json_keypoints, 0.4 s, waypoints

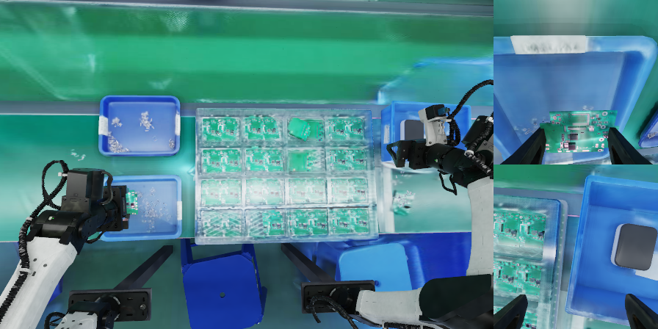R 411 -474 116, 38 10 -92, 10 -99 -7, 93. L 270 267 54, 13 -11 -99, 99 3 13, 59. Camera 295 -2 816, 10 -7 -99, -1 -100 7
{"right": {"points": [364.6, -486.2, 226.3, 404.8, -417.9, 119.9, 416.7, -530.2, 112.5]}, "left": {"points": [254.3, 280.1, 172.3, 309.3, 268.4, 59.2, 231.2, 265.8, 49.0]}}

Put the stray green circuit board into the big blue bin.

{"right": {"points": [344.8, -444.8, 242.8, 386.7, -355.6, 153.7, 424.2, -461.7, 137.7]}, "left": {"points": [240.9, 271.6, 193.9, 287.7, 234.6, 88.0, 250.9, 239.3, 77.1]}}
